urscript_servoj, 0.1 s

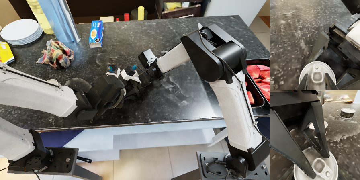R joints 35 138 79 -8 -73 -64, 270 76 20, -45 85 -26, 89 46 -3, 64. L joints -54 89 27 16 -28 -30, 265 86 42, 74 -21 -64, -24 -97 3, 31. Camera -80 -1 562, 56 3 -83, 3 -100 -1
servoj([0.6079, 2.4003, 1.3752, -0.1432, -1.2815, -1.1250]) # right
rq_move(84) # right
servoj([-0.9339, 1.5591, 0.4705, 0.2727, -0.4893, -0.5173]) # left
rq_move(172) # left

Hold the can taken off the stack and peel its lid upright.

servoj([0.6096, 2.4012, 1.3726, -0.1258, -1.2902, -1.1169]) # right
rq_move(193) # right
servoj([-0.9422, 1.6131, 0.4470, 0.3946, -0.5285, -0.5041]) # left
